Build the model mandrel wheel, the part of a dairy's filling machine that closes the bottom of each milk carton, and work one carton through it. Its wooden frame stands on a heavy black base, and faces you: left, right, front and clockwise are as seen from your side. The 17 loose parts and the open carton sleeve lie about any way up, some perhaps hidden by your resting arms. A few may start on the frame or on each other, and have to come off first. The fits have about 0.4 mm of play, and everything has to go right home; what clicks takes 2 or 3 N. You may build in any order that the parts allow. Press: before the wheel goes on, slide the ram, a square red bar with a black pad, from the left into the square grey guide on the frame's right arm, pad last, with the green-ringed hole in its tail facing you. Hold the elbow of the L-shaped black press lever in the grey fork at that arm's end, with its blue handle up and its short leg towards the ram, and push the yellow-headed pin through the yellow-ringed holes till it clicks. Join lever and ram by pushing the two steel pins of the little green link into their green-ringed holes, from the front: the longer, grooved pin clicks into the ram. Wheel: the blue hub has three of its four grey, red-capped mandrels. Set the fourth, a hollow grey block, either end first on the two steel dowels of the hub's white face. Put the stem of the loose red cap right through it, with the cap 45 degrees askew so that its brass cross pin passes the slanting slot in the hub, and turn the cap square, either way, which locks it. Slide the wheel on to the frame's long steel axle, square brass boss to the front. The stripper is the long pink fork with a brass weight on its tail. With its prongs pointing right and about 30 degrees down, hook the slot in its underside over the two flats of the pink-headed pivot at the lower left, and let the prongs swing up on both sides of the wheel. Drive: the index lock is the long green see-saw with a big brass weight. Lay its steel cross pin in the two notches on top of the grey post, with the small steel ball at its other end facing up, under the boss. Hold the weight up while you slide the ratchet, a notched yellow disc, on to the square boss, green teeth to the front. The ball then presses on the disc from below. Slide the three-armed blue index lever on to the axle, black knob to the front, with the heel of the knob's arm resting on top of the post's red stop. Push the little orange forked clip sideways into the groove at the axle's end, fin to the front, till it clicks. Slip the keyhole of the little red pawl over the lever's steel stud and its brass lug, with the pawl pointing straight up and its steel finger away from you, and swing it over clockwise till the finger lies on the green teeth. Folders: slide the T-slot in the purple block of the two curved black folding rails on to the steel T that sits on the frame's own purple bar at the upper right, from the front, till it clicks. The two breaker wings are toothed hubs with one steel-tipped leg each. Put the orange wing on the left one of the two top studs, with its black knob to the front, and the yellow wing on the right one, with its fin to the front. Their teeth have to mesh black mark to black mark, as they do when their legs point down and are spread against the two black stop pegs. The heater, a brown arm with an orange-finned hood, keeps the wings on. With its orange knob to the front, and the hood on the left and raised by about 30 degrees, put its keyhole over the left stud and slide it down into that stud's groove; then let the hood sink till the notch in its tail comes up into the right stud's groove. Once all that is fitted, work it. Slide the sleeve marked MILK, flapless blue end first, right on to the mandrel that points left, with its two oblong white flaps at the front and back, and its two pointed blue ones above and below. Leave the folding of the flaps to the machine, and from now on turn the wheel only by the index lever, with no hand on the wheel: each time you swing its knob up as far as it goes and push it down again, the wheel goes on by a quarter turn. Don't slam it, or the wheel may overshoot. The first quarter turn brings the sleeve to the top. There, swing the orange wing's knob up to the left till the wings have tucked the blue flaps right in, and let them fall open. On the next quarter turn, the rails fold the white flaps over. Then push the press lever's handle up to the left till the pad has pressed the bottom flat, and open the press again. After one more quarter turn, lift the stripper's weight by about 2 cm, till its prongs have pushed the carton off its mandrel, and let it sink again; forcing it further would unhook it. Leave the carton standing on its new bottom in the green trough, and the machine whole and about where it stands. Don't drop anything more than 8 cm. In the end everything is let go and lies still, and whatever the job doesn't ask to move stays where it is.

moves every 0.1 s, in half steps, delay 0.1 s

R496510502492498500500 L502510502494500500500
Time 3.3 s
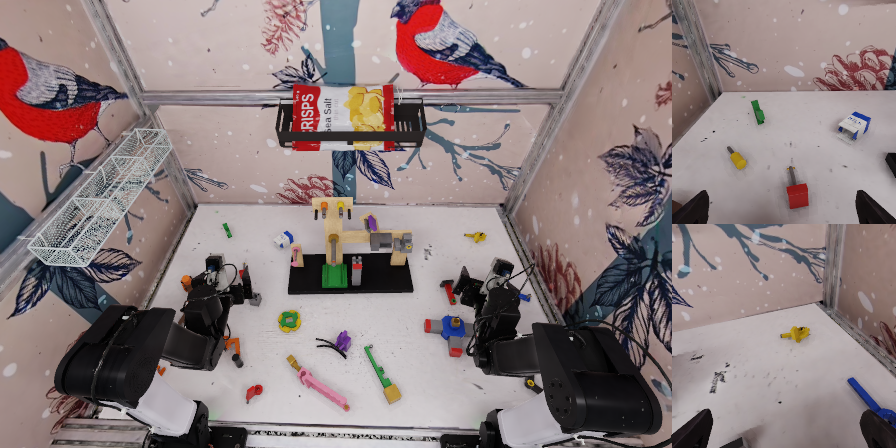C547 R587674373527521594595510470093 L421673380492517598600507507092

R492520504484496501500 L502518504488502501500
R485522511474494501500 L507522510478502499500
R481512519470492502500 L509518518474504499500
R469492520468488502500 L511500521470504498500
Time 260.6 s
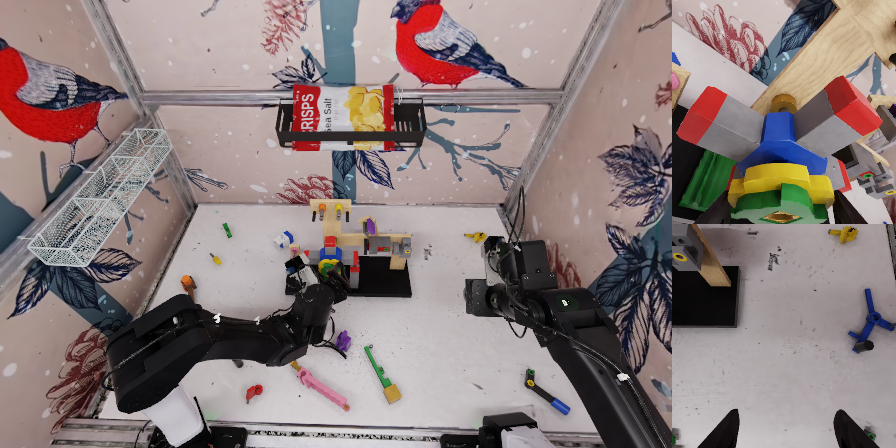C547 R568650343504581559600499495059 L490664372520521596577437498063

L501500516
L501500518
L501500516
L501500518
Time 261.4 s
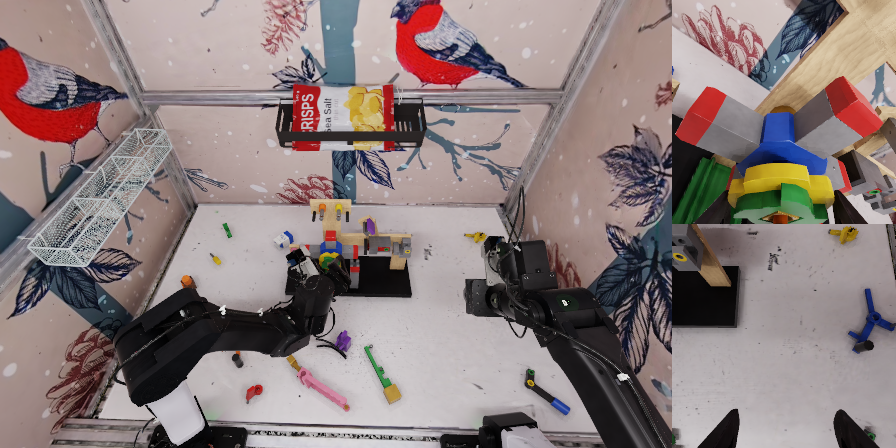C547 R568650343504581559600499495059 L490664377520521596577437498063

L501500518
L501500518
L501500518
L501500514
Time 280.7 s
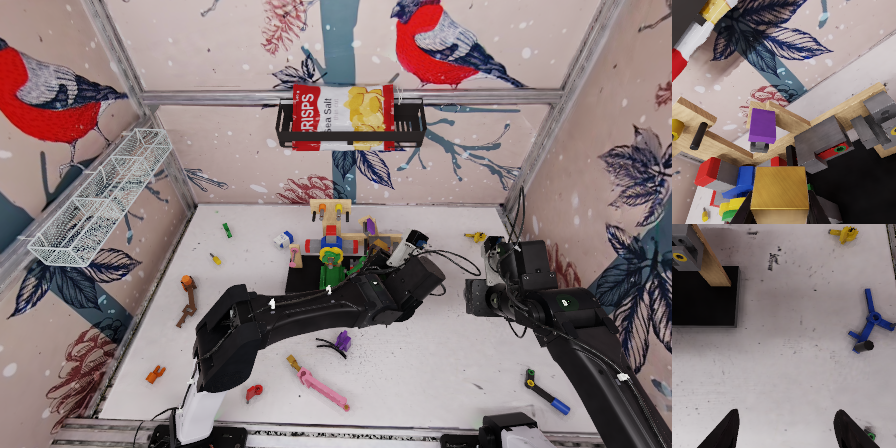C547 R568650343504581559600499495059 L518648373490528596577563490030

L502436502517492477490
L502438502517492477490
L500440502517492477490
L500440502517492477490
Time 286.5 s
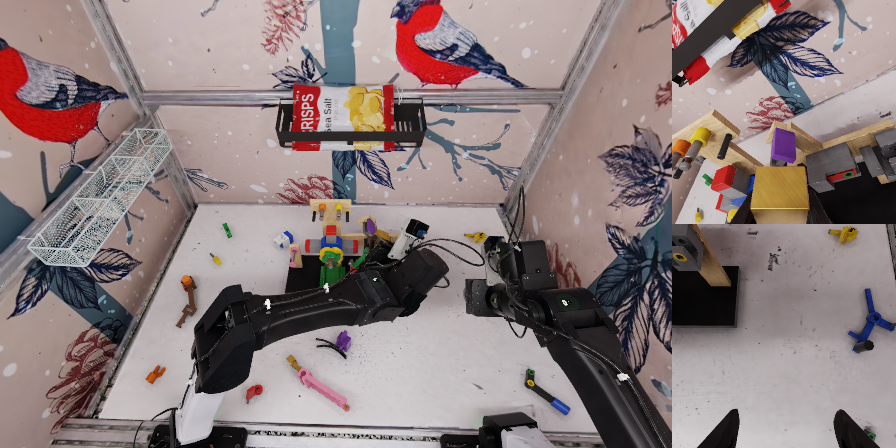C547 R568650343504581559600499495059 L519640373489521597584555497030

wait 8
L502502508502502500490
L503504514
L499508522
L497518522
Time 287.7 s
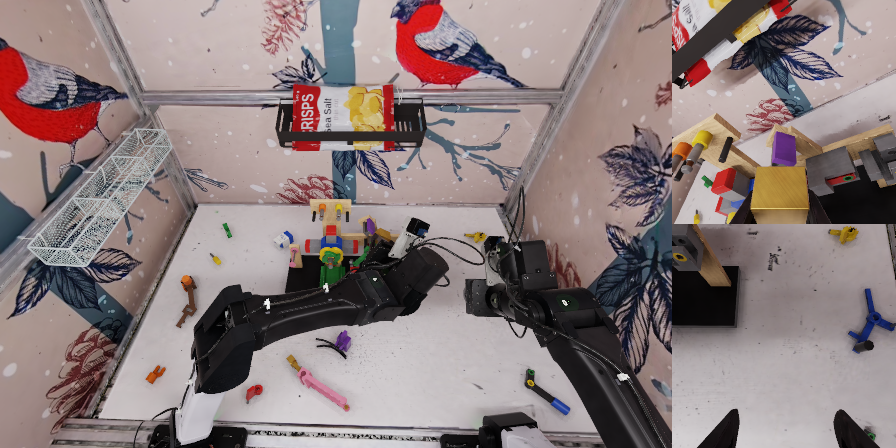C547 R568650343504581559600499495059 L519639373490520597584554498030

L495524524
L495526522
L499522516
L501526514498504504490
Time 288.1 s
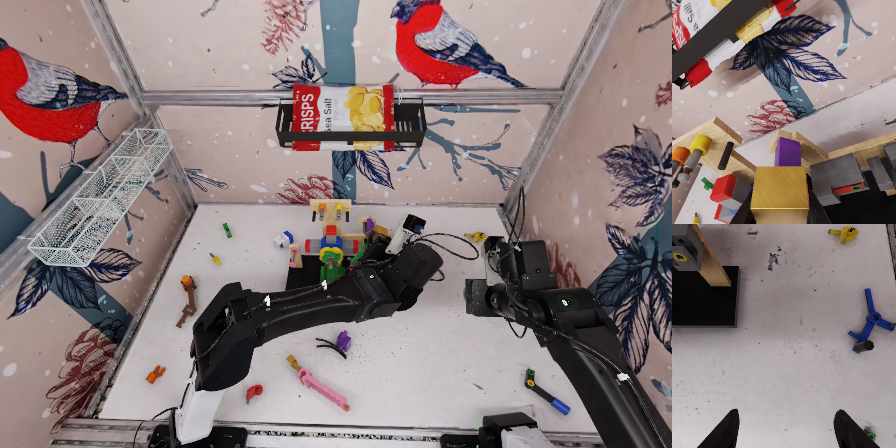C547 R568650343504581559600499495059 L518639376489520597584554499030

L499528514498504504490
L497528514496504506490
L499524512496504504490
L501518510
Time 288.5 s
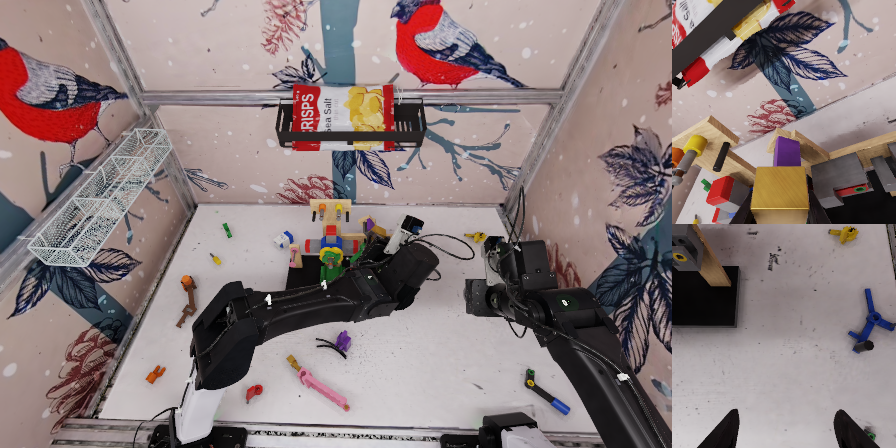C547 R568650343504581559600499495059 L517641378489520597584555498030

L502518506
L502518504
L502518504
L502518504
L502518504
L502518504
L502518504
L502518504
L502518504
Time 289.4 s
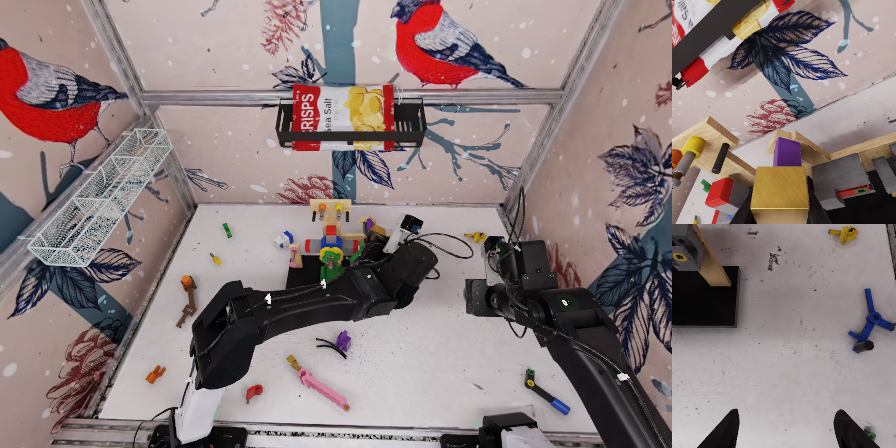C547 R568650343504581559600499495059 L517641378489520597584555498030

L502514504
L502510504
L500506504
L500506502
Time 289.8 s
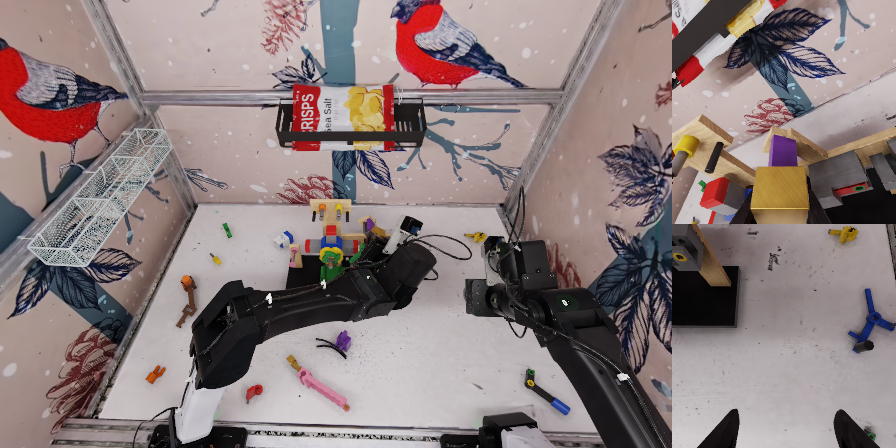C547 R568650343504581559600499495059 L517643379490521597583555496030

L500506502
L500504500
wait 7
L498504502
L496506504502500500490
L494512506502500502490
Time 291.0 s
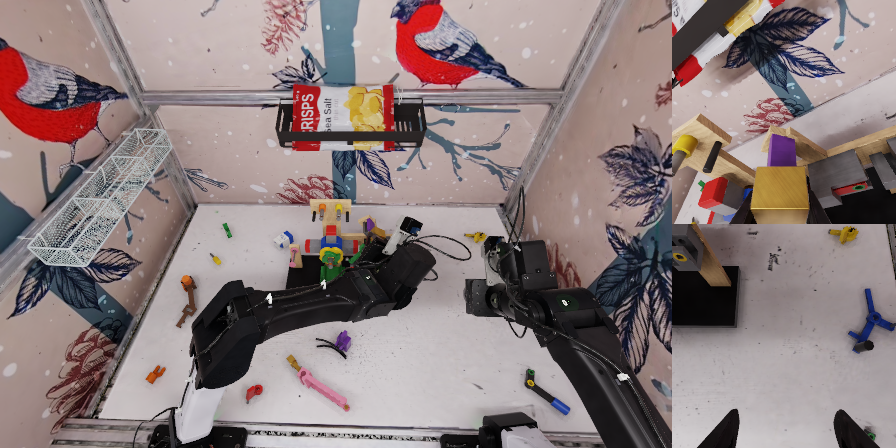C547 R568650343504581559600499495059 L517643379490521597583556496030

L490512507
L490508505
L492504504502500500490
L494500502
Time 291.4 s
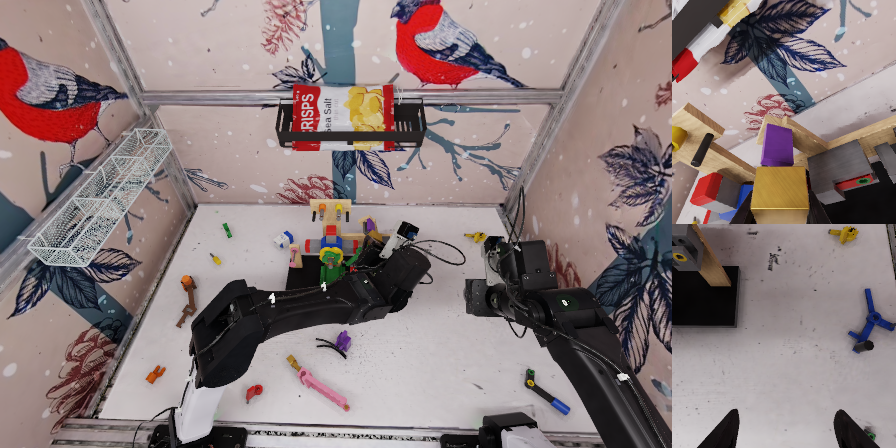C547 R568650343504581559600499495059 L515648379490521597581558496030

L494498500502500500490
L492498500
L494494500
L496488500
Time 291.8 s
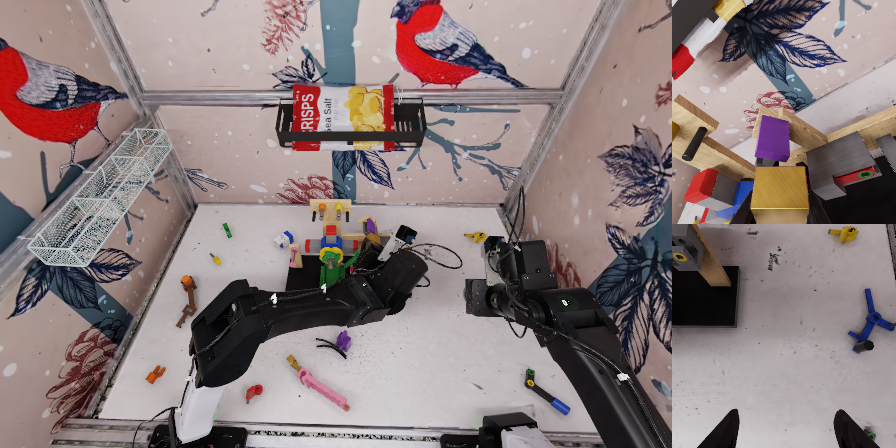C547 R568650343504581559600499495059 L515650379489521597580560496030

L498484500
L498484500
L498484500
L498486500
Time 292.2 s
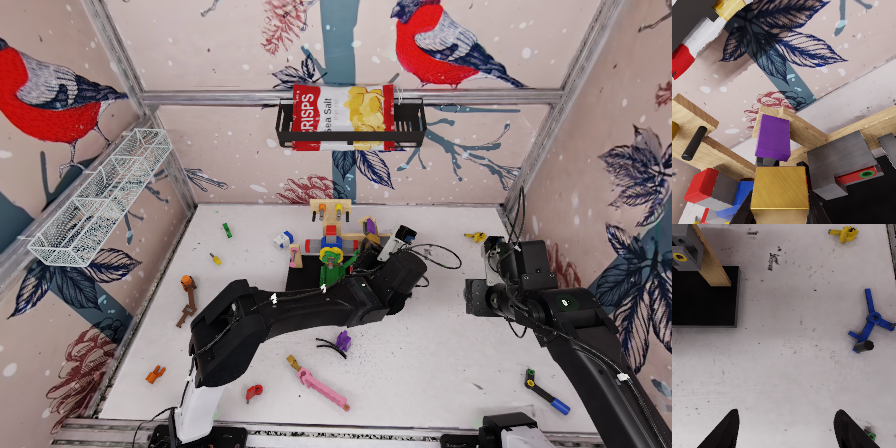C547 R568650343504581559600499495059 L514650380489521597580560496030

L498488500
L500490500
L500492500
L500492500
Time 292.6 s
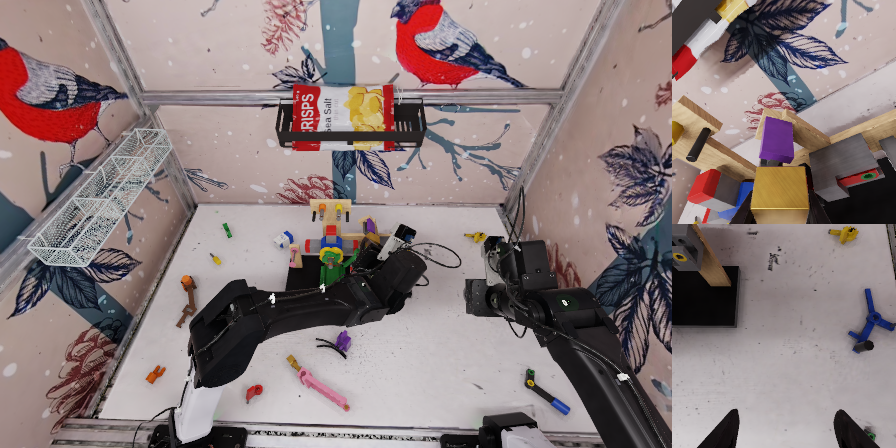C547 R568650343504581559600499495059 L514649380489520597581559496030

L500492500
L500492500
L500492500
L500492500
L500494500
L500496500
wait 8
L498500502
L496502504502500500490
L494508504502500502490
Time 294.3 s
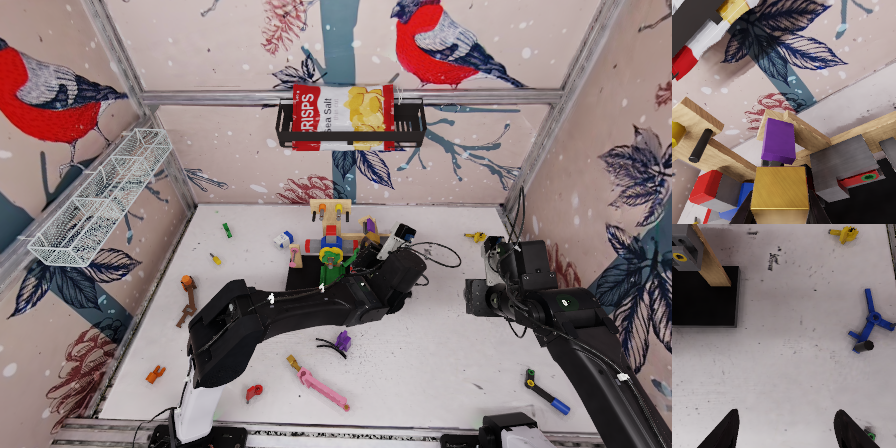C547 R568650343504581559600499495059 L514648380490520597581558496030

L492514504502500504490
L490522503500498508490
L488524503501498510490
L492526502501498510490
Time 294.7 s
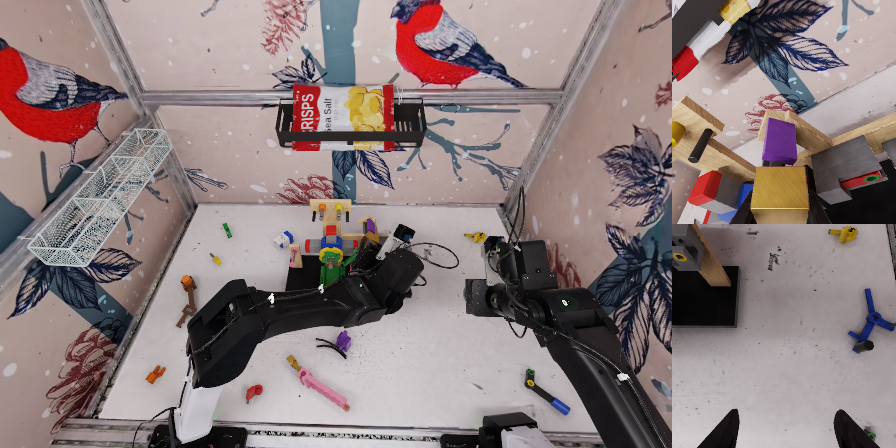C547 R568650343504581559600499495059 L514649380490519598581559497030

L492528504499498512490
L494524504499498510490
L496522502498498508490
L496522502498498508490
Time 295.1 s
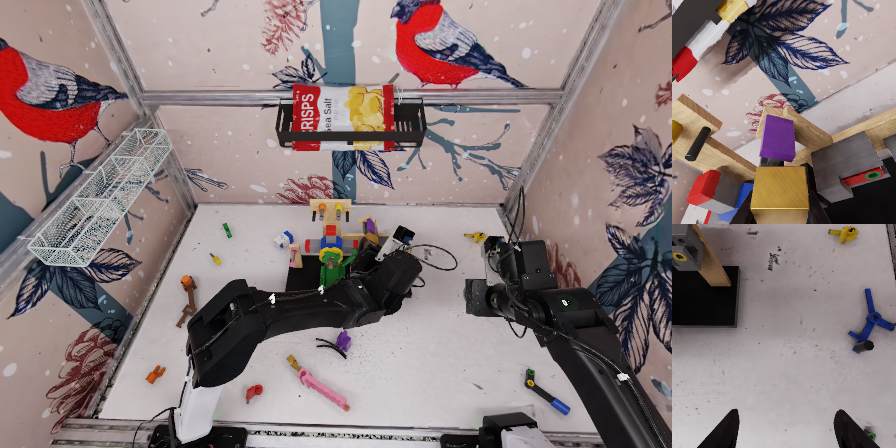C547 R568650343504581559600499495059 L513650380490519598580560497030

L494522502498498508490
L494524502498498508490
L494522502498498508490
L494522502498498508490
L496522502498496508490
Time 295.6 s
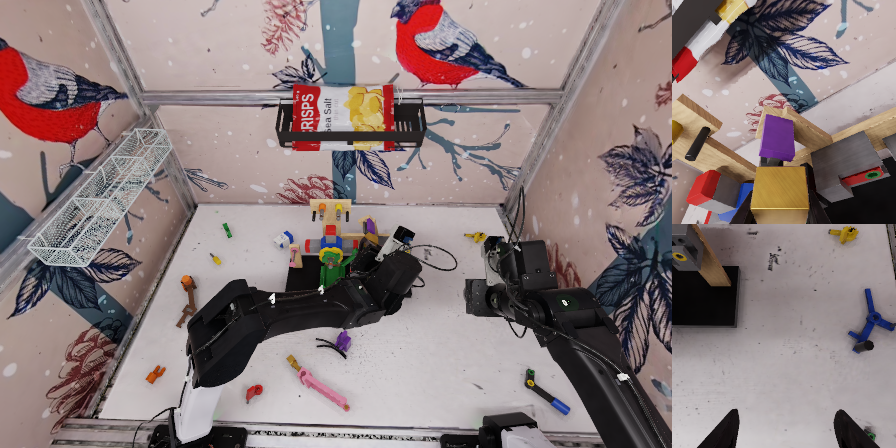C547 R568650343504581559600499495059 L513650380490519598580560497030

L496522502498498508490
L494522502498498508490
L494522502498496508490
L494522502498496508490
L494522502498496508490
L494522502498498508490
L494522502498498508490
L494522502498498508490
L496520502498496506490
L496520502498496506490
L496518502498496506490
L496518504498496506490
L496520504498496506490
L496518502498496506490
L496518502498498506490
L496518502498496506490
L496518502498496506490
L496518502498496506490
L496518504498496506490
L496520502498496506490
L496518502498498506490
L496518502498498506490
L496518502498496506490
L496518502498496506490
L496518502498498506490
L496518502498498506490
L496518502498496506490
L496518502498496506490
L496518502498498506490
L496518502498498506490
L496518502498496506490
L496518502498496506490
L496518502498498506490
L496518502498498506490
L496518502498496506490
L496518502498496506490
L496518502498498506490
L496518502498498506490
L496518502498496506490
L496518502498496506490
L496518502498498506490
L496518502498498506490
L496518502498498506490
L496518502498496506490
L496518502498496506490
L496518502
L496518502
L496518502
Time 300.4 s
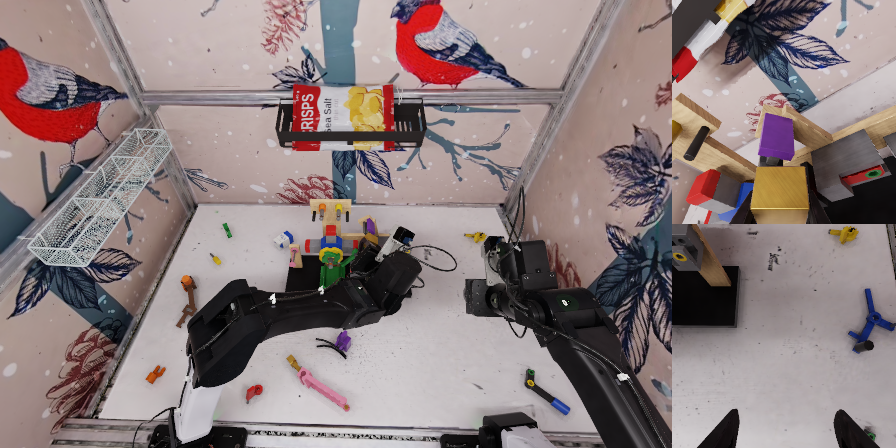C547 R568650343504581559600499495059 L513650380490519598579561497030

L498516502
L502510500
L506506498
L508502498
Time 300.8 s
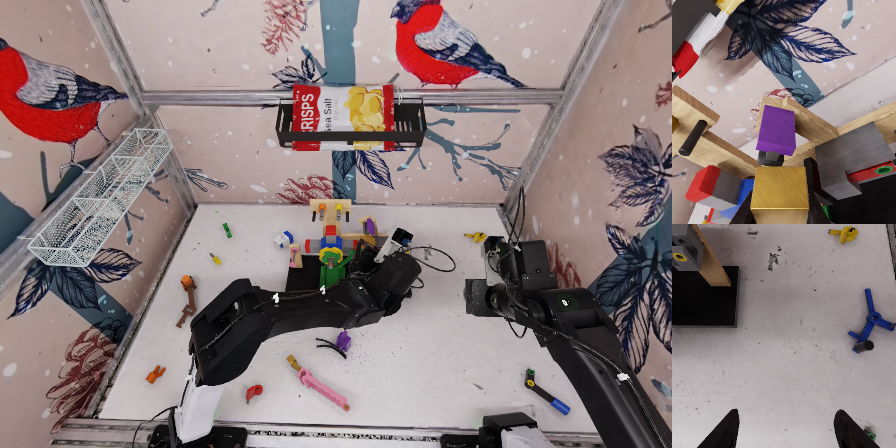C547 R568650343504581559600499495059 L512652381486518597577564499030

L508502498
L510502497
L510502497
L510502497
L510502497
L510502497
L506502500
L502502500500500500490
L504502500500502498490
L508504498
L510506497
L512508495500504498490
L510506497
L508502498500504496490
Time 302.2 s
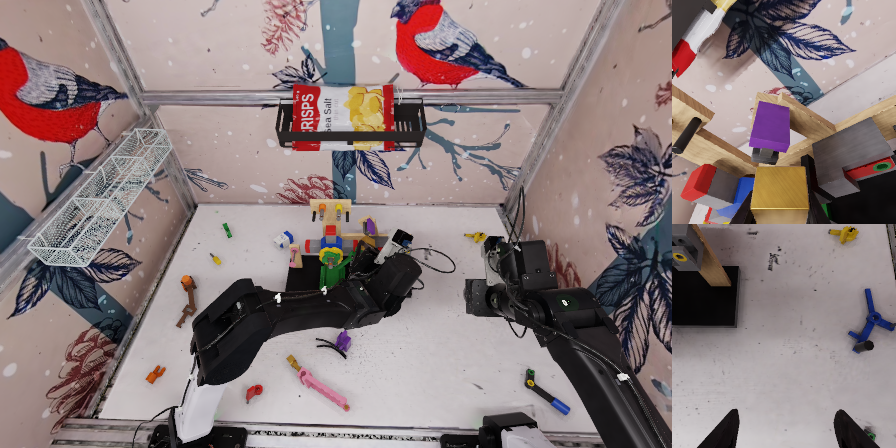C547 R568650343504581559600499495059 L512653381486519597576564499030

L508500498500504496490
L508500498500504496490
L508500498500504496490
L508500498500504496490
L508500498500504496490
L508500498500504496490
L506500498
L506498498
L504498498
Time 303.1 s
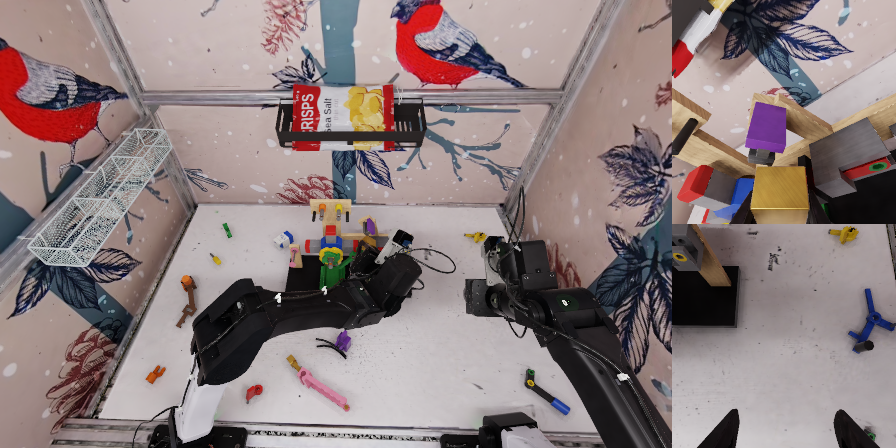C547 R568650343504581559600499495059 L512654381487519597577564498030

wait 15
L500500498
L500502498
hold
hold
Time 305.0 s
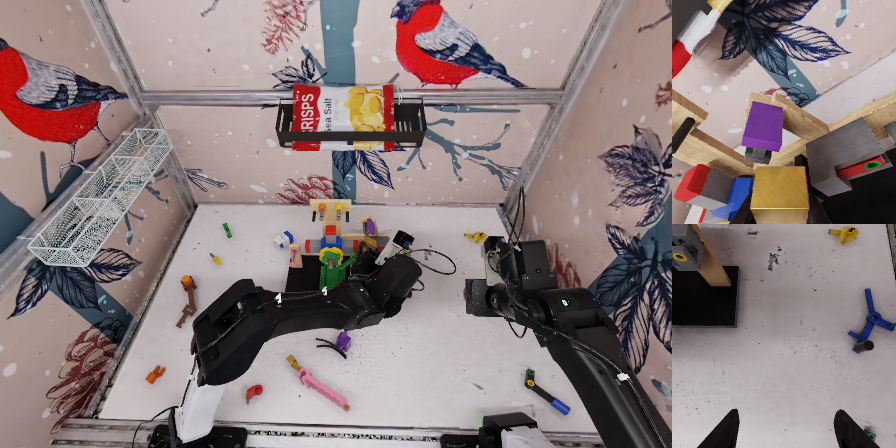C547 R568650343504581559600499495059 L513654380488519597577563497030

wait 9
L498502502
hold
L498504502
L498506502
L498510502
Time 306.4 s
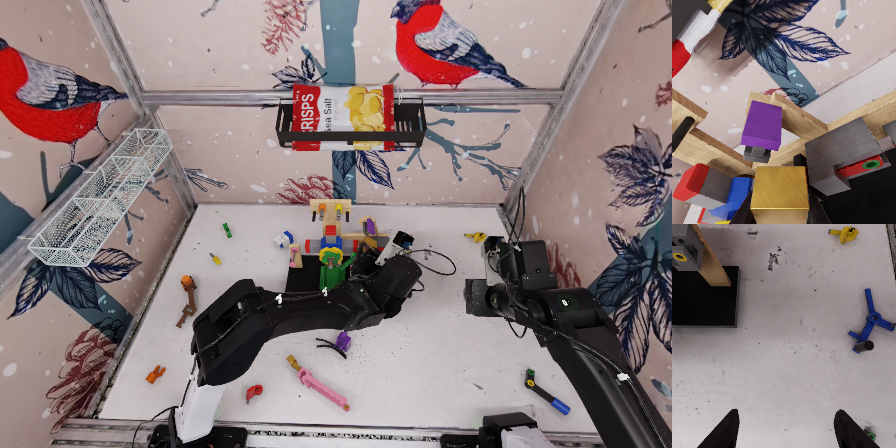C547 R568650343504581559600499495059 L513654380488519597578563497030

L500512502500500504490
L502514502
L504518502498500506490
L504518502498500508490
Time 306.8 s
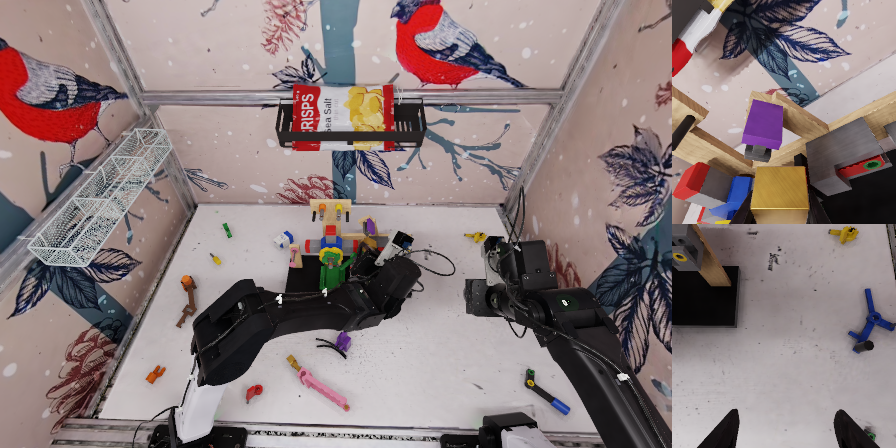C547 R568650343504581559600499495059 L513654380488519598578563498030

L504520502498500508490
L504520502498500508490
L504520502498500508490
L504520502498500508490
L502520502498500506490
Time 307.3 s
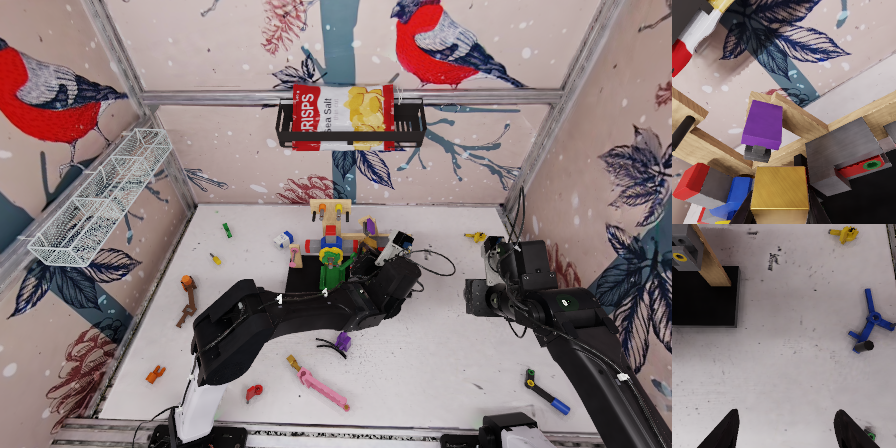C547 R568650343504581559600499495059 L513654380488518598578563498030

L502520500498500506490
L502520500498500506490
L504520500498500506490
L504520500498500508490
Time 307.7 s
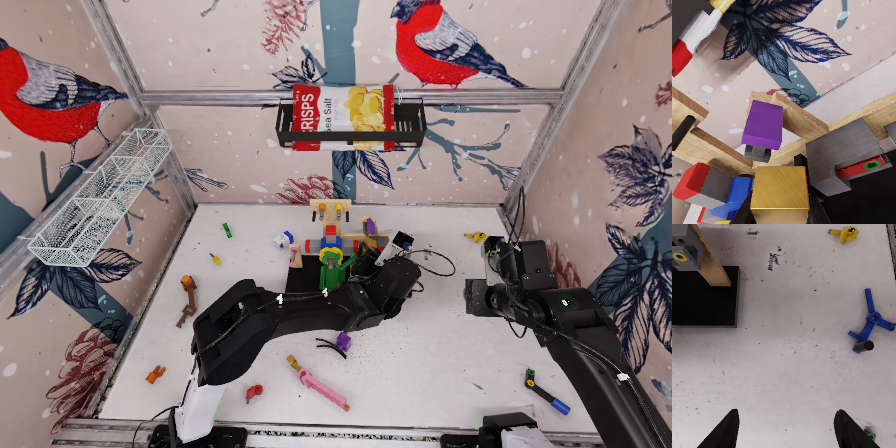C547 R568650343504581559600499495059 L513654380488518598578563498030

L504520500498500508490
L502520502498500508490
L502520502498500506490
L502520502498500506490
L502520502496500506490
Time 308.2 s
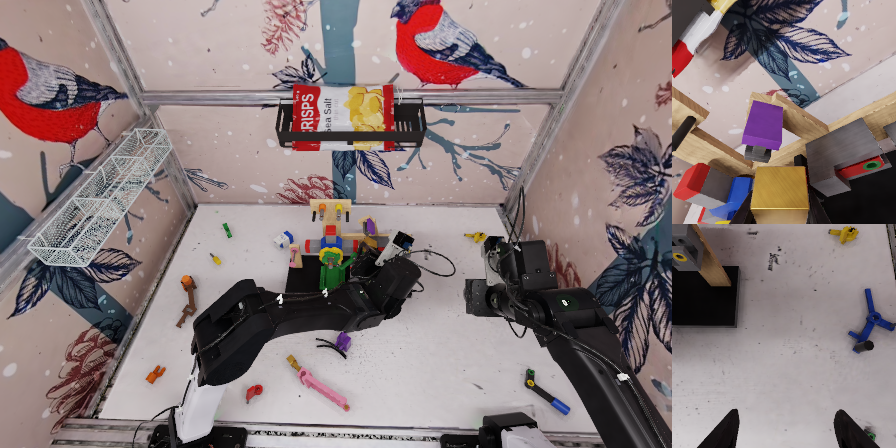C547 R568650343504581559600499495059 L513654380488518598578563498030

L502520502496500508490
L502520502496500508490
L502520502496500508490
L502520502496500508490
L502520502496500508490
L502520502498500506490
L504516502
L506512500
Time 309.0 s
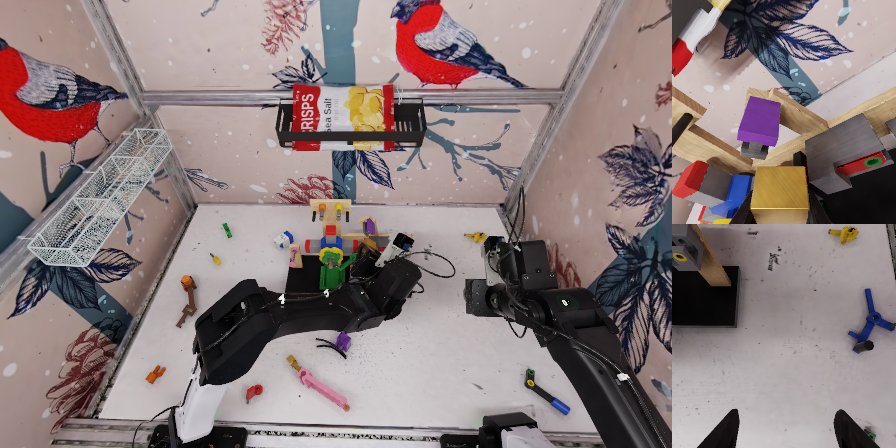C547 R568650343504581559600499495059 L512655380486518597576565499030

L506508500
L506506500
L506506500
L506506500
L504506500498502504490
L502506502501500510490
L506510502501500516490
L510512499501500520490
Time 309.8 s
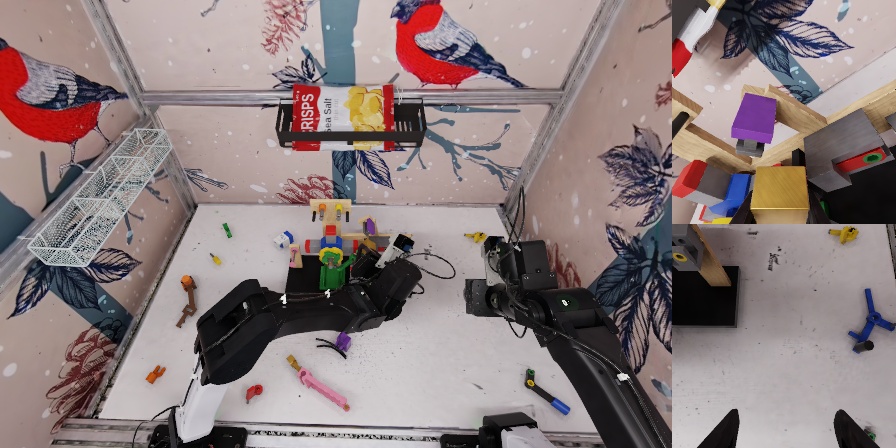C547 R568650343504581559600499495059 L512656380486518597574567499030

L512512499501500520490
L514510499501502520490
L518508499501502520490
L516502501503502520490
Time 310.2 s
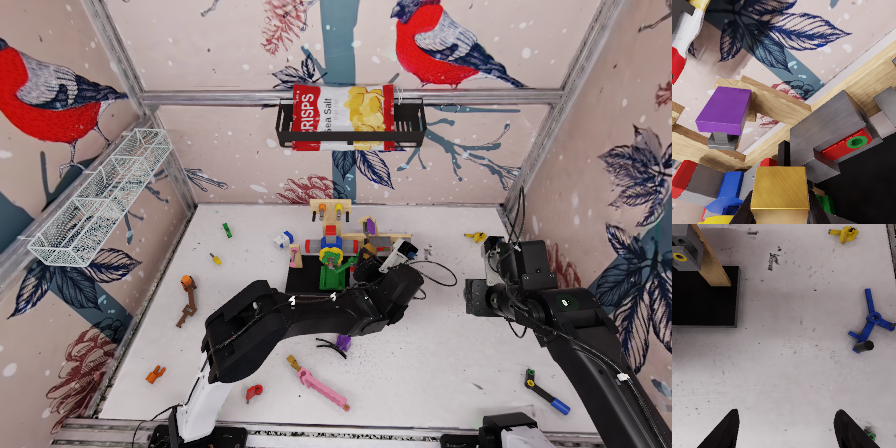C547 R568650343504581559600499495059 L513661380484517597565576498030

L512490501505500514490
L508486502505498512490
L508488502505498514490
L508492502505498516490
